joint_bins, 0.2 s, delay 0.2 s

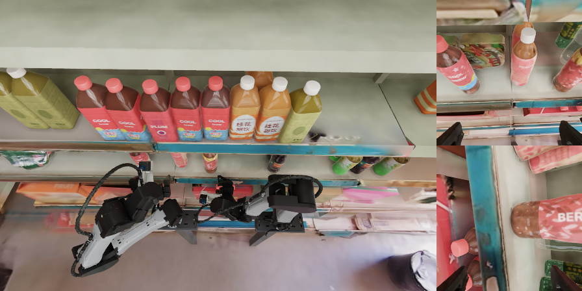R joints 85 91 18 25 52 -32, 153 36 365, 81 36 -46, 52 -9 85, 82. L joints -53 9 53 -91 -41 -35, 106 270 560, 84 -3 -54, -2 -100 2, 93. Camera -185 31 1297, 51 1 -86, 2 -100 0

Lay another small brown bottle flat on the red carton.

128 124 137 111 133 160 255 128 128 128 128 128 128 255
